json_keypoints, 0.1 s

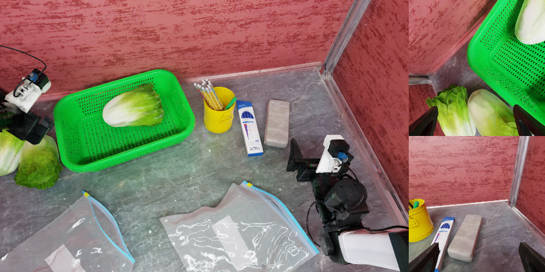R 370 -333 144, 99 -12 -4, -13 -99 -3, 93. L 537 344 186, 60 -4 -80, -55 -75 -38, 92. Camera 66 -7 750, 52 -9 -85, -16 -99 0
{"right": {"points": [250.6, -318.0, 148.5, 376.7, -276.9, 145.2, 362.4, -389.1, 142.3]}, "left": {"points": [464.2, 349.5, 281.5, 505.9, 302.2, 165.0, 567.6, 386.0, 207.2]}}

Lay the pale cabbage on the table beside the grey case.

{"right": {"points": [250.6, -318.0, 148.5, 376.7, -276.9, 145.3, 362.4, -389.1, 142.4]}, "left": {"points": [473.1, 267.5, 259.4, 510.0, 236.6, 135.8, 583.2, 300.8, 193.3]}}
